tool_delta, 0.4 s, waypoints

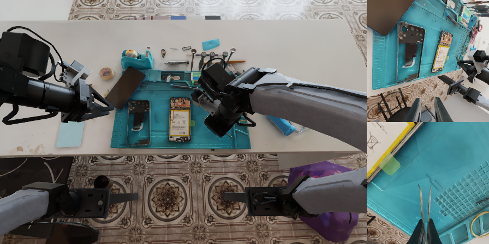R 115 548 197, -3 100 6, 69 -2 73, 6. L -200 439 204, 63 77 14, 73 -64 22, 20. Camera 585, 1 93 36, 100 -1 0

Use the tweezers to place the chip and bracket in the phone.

R505505513501505504497 L500500500500500500501
